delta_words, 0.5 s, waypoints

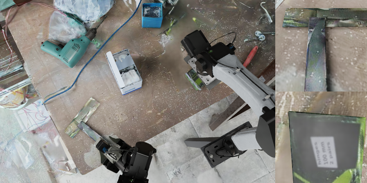R 239 910 249, 20 97 16, 60 1 -80, 92. L -108 947 -17, -63 59 51, 62 -2 79, 54. Camera 986, 0 98 18, 100 0 0

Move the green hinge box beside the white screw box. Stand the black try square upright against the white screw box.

R right 13 down 43 away 3 tipnear 1 tipright 1 L left 5 down 30 near 3 ccw 1 tipleft 3 close 1
